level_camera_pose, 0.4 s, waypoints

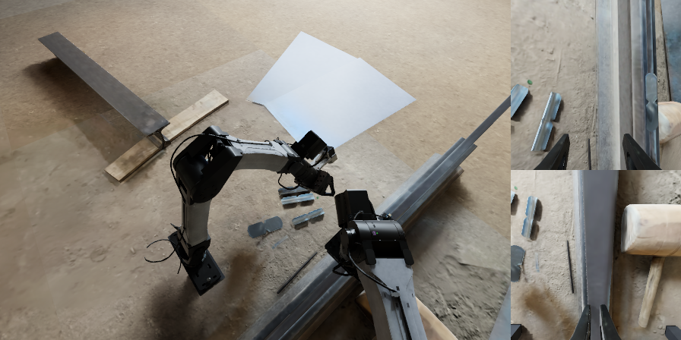R 224 628 175, 23 96 14, 63 -3 -78, 10. L 223 717 416, 67 74 -8, 53 -55 -65, 52. Camera 902, 0 82 57, 100 0 0
R556657294523596514563497422010 L556679354567574492553445435052

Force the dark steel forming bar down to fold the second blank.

R555656293523596516563498422010 L556680353567574491552445435051
